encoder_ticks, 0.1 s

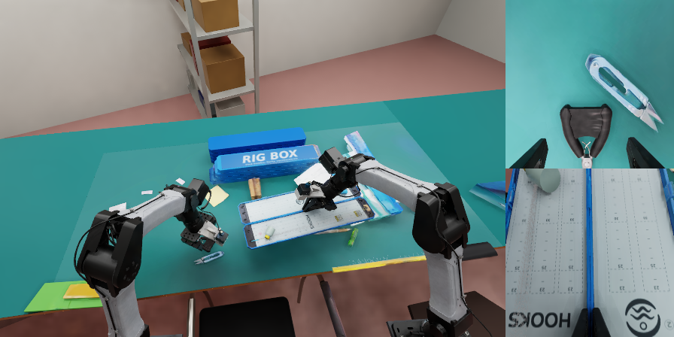R joints 25 125 103 -58 -39 -73, 373 -110 111, -14 63 -76, 98 19 -2, 6. L joints -21 113 77 -56 11 99, 314 246 41, -10 -17 -98, -86 50 0, 68. Camera -66 78 848, 65 -1 -76, -5 -100 -3
2330,3472,3223,1390,1608,1222,6,1813,3335,2920,1416,2175,3178,68

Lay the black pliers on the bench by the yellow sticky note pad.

2330,3471,3221,1393,1605,1222,0,1812,3335,2917,1416,2176,3177,70
